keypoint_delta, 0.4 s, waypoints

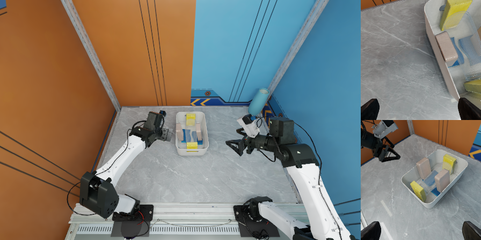R 230 555 358, -67 50 54, 68 13 72, 94. L -109 680 480, 17 76 63, 96 2 -29, 93. Camera 881, -1 77 64, 100 1 0

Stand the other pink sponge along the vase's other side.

R500500500497499497503500503 L501500502505500499497499502
